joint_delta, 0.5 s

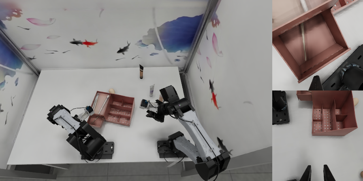R joints 23 50 53 -68 -31 -47, 136 -76 206, 14 63 -77, 98 -21 0, 21. L joints 51 66 43 -79 18 94, 109 284 95, 11 -34 -93, -67 -72 18, 0. Camera -191 -20 990, 52 1 -85, -2 -100 -2

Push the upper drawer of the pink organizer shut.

R500500500500500500501 L537601469560675469500
